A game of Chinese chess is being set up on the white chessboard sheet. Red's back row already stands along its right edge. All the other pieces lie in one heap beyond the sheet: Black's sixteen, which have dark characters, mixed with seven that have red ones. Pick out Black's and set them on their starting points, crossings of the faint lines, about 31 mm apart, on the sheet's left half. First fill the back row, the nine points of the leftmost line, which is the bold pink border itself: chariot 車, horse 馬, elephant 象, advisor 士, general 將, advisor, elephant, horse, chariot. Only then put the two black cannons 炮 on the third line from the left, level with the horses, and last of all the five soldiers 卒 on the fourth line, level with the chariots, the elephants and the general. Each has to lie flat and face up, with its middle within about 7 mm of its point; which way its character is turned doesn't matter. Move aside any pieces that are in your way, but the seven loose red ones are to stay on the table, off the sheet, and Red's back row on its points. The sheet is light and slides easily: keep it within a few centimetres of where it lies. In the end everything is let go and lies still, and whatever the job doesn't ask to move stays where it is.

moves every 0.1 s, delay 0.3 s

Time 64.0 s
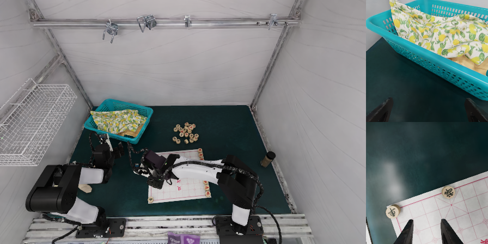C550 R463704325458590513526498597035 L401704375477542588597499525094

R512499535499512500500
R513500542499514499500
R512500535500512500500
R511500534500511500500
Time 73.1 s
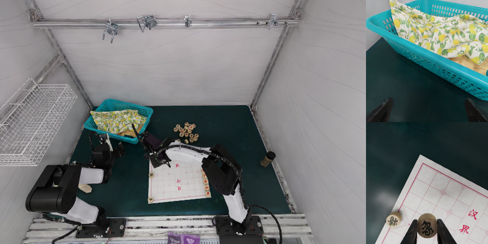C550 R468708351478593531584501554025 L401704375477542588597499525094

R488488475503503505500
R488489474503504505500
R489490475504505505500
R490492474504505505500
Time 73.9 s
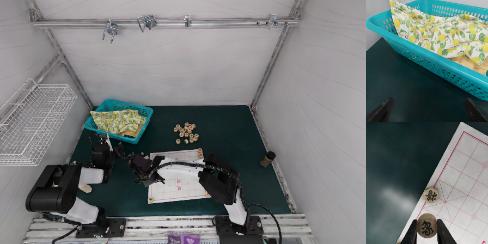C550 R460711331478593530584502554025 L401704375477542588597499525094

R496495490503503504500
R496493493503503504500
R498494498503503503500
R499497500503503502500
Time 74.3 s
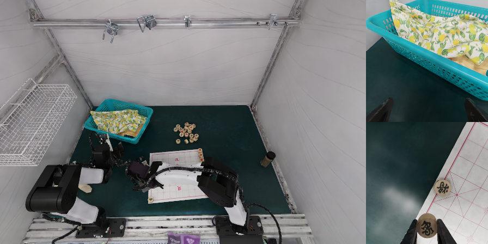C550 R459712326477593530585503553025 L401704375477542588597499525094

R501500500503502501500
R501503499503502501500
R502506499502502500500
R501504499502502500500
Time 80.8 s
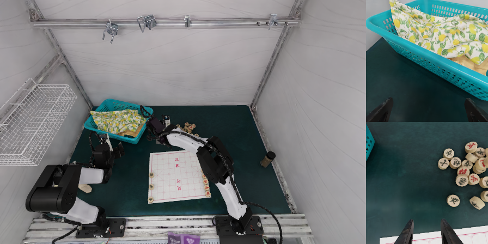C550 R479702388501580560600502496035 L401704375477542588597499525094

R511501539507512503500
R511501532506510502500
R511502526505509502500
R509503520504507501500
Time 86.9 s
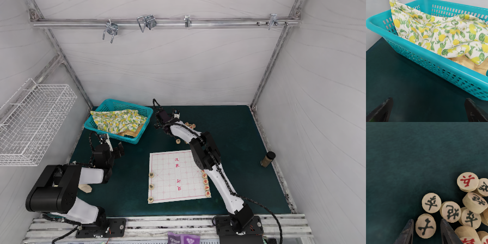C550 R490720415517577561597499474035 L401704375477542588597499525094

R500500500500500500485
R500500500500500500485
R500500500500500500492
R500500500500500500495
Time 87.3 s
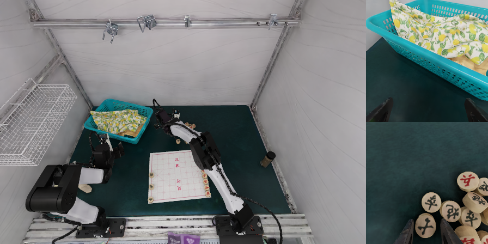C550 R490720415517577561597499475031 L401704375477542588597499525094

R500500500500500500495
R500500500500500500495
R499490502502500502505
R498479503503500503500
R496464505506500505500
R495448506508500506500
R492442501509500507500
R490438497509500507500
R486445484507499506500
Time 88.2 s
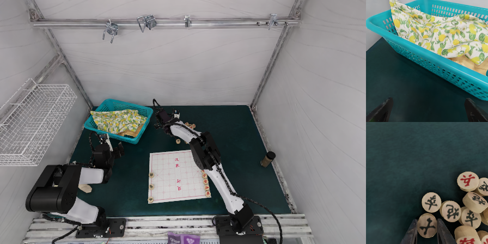C550 R490719415517577561597499475025 L401704375477542588597499525094

R482458470505498504500
R483472468503498503500
R482476467503499503500
R484475469504500503500
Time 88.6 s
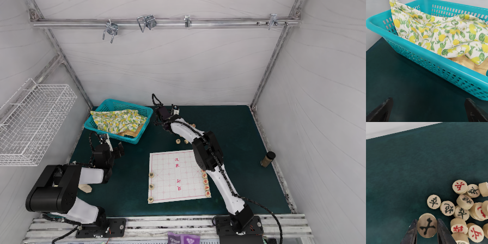C550 R488708413513575565597504476025 L401704375477542588597499525094

R484473465505501504500
R488471474506501504500
R487471473507501504500
R487473473507502504500
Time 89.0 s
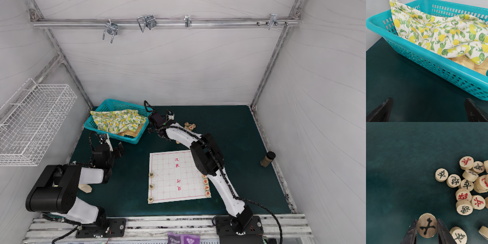C550 R481709401510577562598502481025 L401704375477542588597499525094

R486475468506502504500
R488475476506502504500
R488477473506501504500
R490478471505502504500
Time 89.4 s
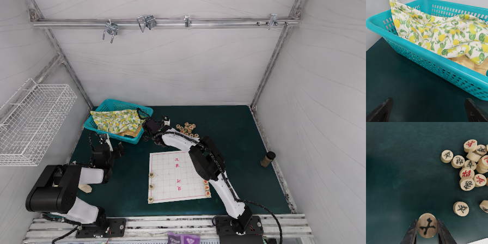C550 R475708389508578562599502485025 L401704375477542588597499525094

R488480465505502504500
R490479474506502504500
R490481471505502503500
R491483470505502503500
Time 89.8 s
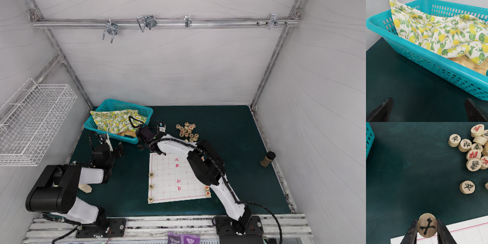C550 R470708378505578562599504488025 L401704375477542588597499525094

R490484466504502503500
R494484473504502502500
R493485472504502503500
R494487471504502502500
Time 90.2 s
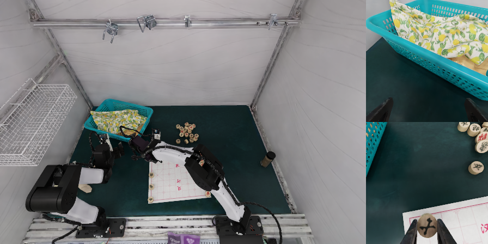C550 R465708369503578563599504490025 L401704375477542588597499525094

R494489469504502502500
R496487475504502502500
R498489480504502502500
R501491486504503502500
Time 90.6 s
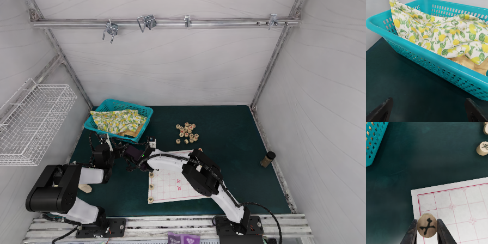C550 R460710358501578562600505493025 L401704375477542588597499525094

R502492488505503502500
R503492490505503502500
R502490492505503502500
R502490497505503502500
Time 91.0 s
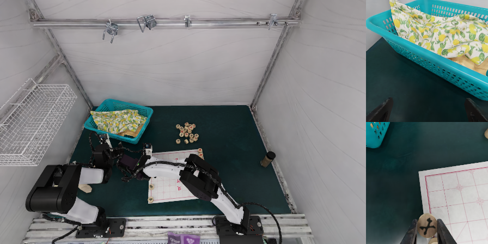C550 R457712350499579562600505494025 L401704375477542588597499525094

R503491501505503501500
R504494502504503500500
R504497501504503500500
R504500500504503499500
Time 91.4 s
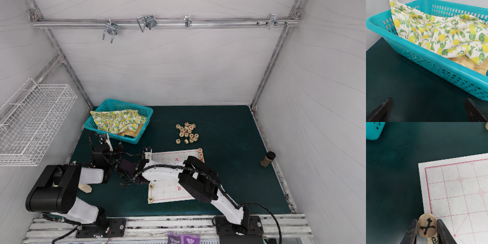C550 R456713347499579562600505495025 L401704375477542588597499525094

R504501500504502499500
R504501500503502499500
R505501501503502499500
R505501502503502498500
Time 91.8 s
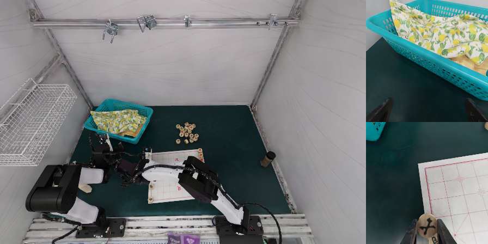C550 R456713347499578562600506494025 L401704375477542588597499525094

R505501502503502499500
R505501502503502499500
R505501501503502499500
R503499501503502499500
R501498501
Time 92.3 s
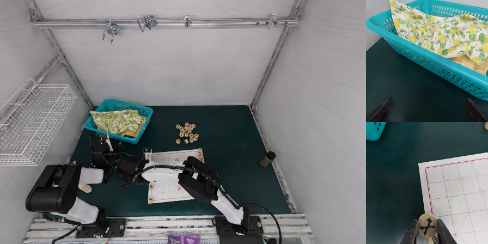C550 R456713347500578562600505494025 L401704375477542588597499525094

hold
hold
hold
hold
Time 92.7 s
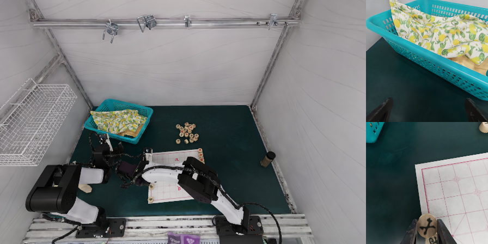C550 R457713347501576564600505492025 L401704375477542588597499525094

hold
R500505499499499499500
R501511498499499498500
R502515498498500497500
R503517498498499496500
R503515498498499496500
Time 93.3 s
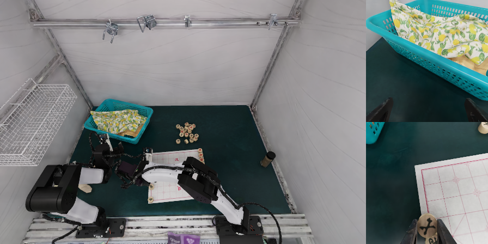C550 R457713347502576565600504492025 L401704375477542588597499525094

R502510498498499497500
R501505498
R500503498
hold
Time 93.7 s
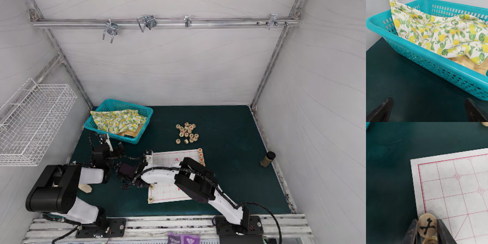C550 R458718347505577564600501492025 L401704375477542588597499525094

hold
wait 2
R500500499499500500516
R500500499499500500516
R500500499499500500511
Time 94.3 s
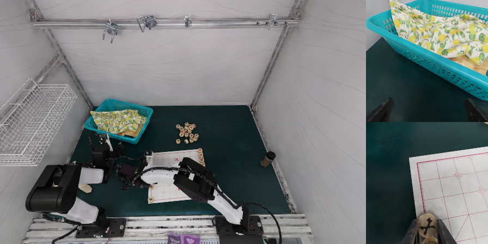C550 R458719347505577564600500492025 L401704375477542588597499525094

hold
hold
hold
R497490500501500503500
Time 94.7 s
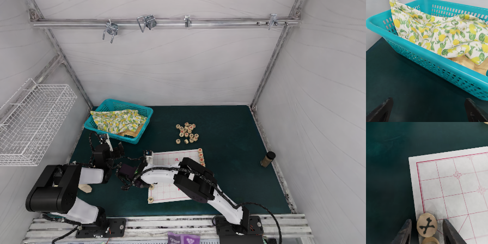C550 R459719347506577563600499492040 L401704375477542588597499525094

R495480501501500505500
R494465502502499507500
R492450504503499510500
R499442513502499507500
R505439523501498504500
R515450531500497499500
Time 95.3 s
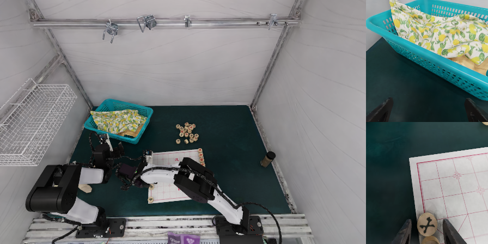C550 R458717347505577563600500492040 L401704375477542588597499525094

R526463537499497495500
R530472537498496492500
R520476525498495495500
R517476525499495496500
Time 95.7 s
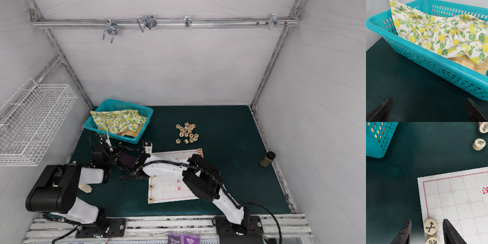C550 R459704353502576564600503493040 L401704375477542588597499525094

R519476528499494496500
R523475534499495496500
R520476530499496498500
R520478531500496497500
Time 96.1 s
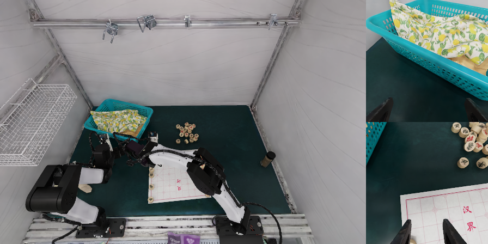C550 R467702363509578562600492496040 L401704375477542588597499525094

R519481530499494496500
R522483534499494495500
R518486528499495497500
R521492530499496496500
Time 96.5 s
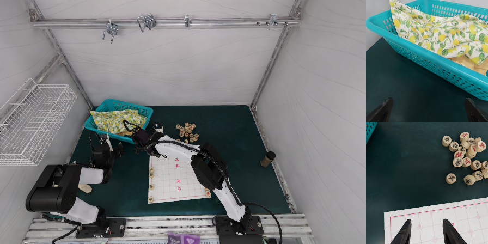C550 R475699374512579561599486498040 L401704375477542588597499525094

R520498530498495494500
R522500535498494493500
R519501530498495495500
R521504529498495494500
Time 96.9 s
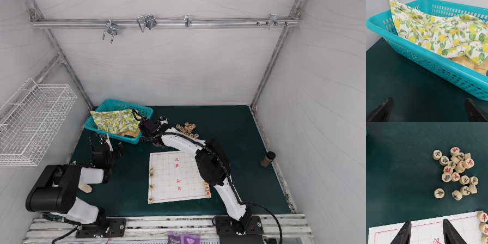C550 R482696383514579560598481501040 L401704375477542588597499525094

R519505530498495494500
R518505533498495494500
R517505528498496496500
R516506522498496496500
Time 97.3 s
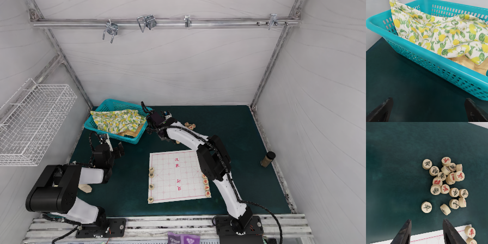C550 R489698392518579559597474504040 L401704375477542588597499525094

R512506517499496497500
R508506517500497498500
R506505517
R504502515
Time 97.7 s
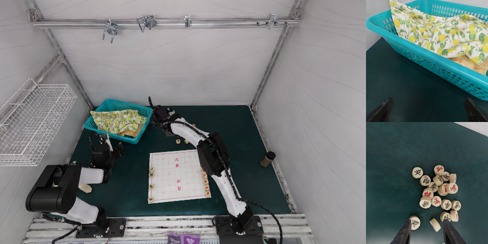C550 R495700400522579557595468507040 L401704375477542588597499525094

R502502512501499502500
R500502510502499502500
R499505510
R500507509501499502500
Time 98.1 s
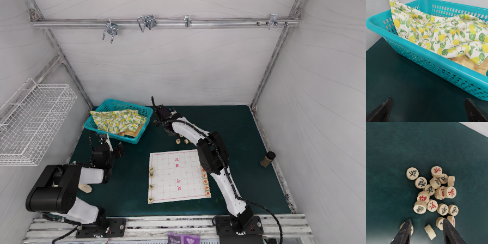C550 R497703402524579556593466509040 L401704375477542588597499525094

R501508508
R501508507
R501505507
R501505506
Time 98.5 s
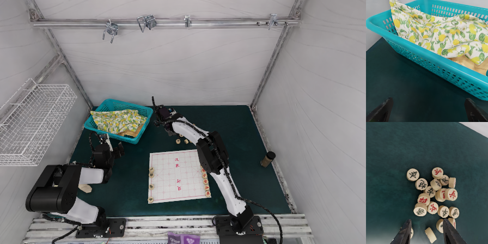C550 R497704403523579556593465510040 L401704375477542588597499525094

R501504505
R501504505
R502504505
R502504505
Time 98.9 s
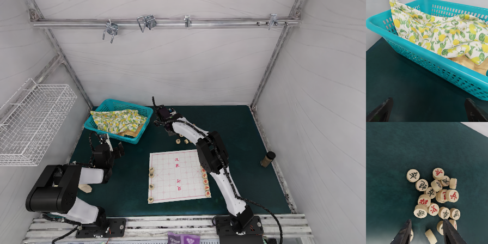C550 R497705403523579556593465510040 L401704375477542588597499525094

R502504504
R500502503
R498500502
hold
hold
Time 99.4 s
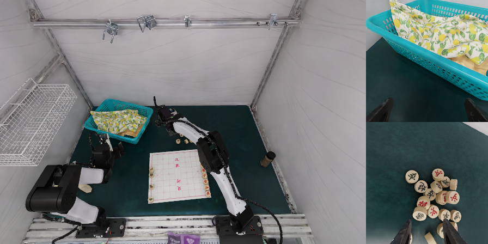C550 R498706404522579556594466510040 L401704375477542588597499525094

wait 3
R500508499498500499500
R501517498497500498500
R501516498497500498500
R501516498497500498500
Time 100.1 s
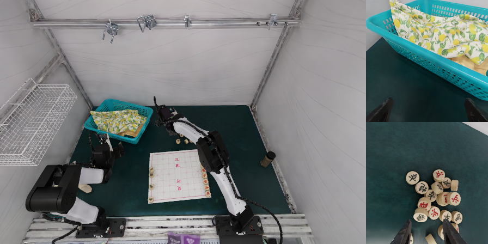C550 R497706404522580557594467510040 L401704375477542588597499525094

R501513499497500498500
R501512499497500498500
R500510499
R501507498
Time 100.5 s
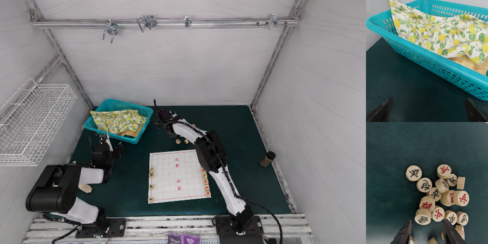C550 R498713404524581553593465511040 L401704375477542588597499525094

R501505498498500499500
R501506498
R502507498
R502506498498500499500
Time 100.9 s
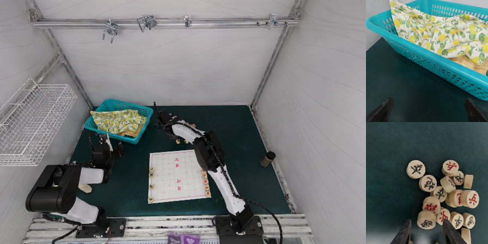C550 R498716404525582552592464512040 L401704375477542588597499525094

R502505498
R502504498
R502503498
R502503499
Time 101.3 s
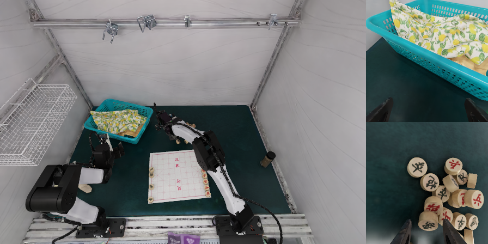C550 R498718403525582551592464513040 L401704375477542588597499525094

R502503499
R502503498
R502502499
R502502499
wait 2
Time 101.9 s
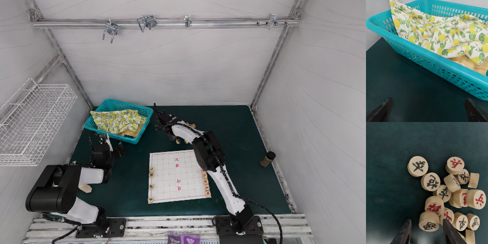C550 R498718403525582551592464513040 L401704375477542588597499525094

R501500500499500499479
R501500500500500499479
R500500500500500499489
R500499500500500499495
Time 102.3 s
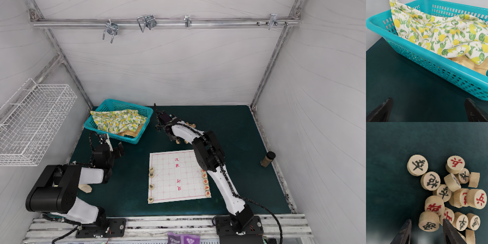C550 R498719403526583550592463513036 L401704375477542588597499525094

R500499500500500499495
R500499500500500499495
R499489501502500501505
R498479503503500502500
R496462505506500504500
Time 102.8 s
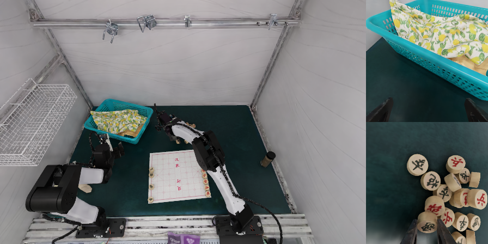C550 R498719403526583550592463513025 L401704375477542588597499525094

R495445506509500507500
R494438506511500508500
R493432505511500508500
R486441494507502508500
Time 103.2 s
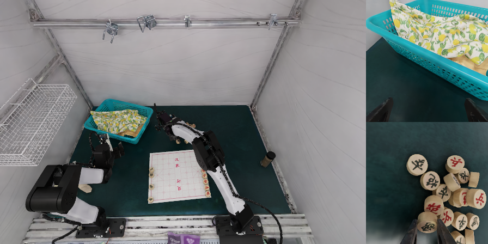C550 R498718403526583550592463513025 L401704375477542588597499525094

R479454483502503508500
R473465472496504509500
R467474462492505511500
R467483459490506511500
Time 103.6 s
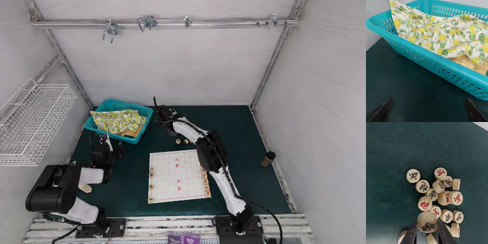C550 R497706404523581554594467510025 L401704375477542588597499525094

R471496457487507510500
R473507455484508508500
R473510454484508508500
R481506464488506507500
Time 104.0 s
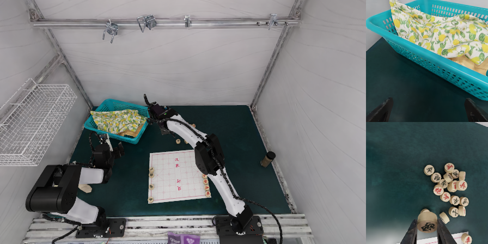C550 R486697396516585551597477509025 L401704375477542588597499525094

R481503462488506507500
R478502462488507508500
R479500468490506507500
R480502468490505507500
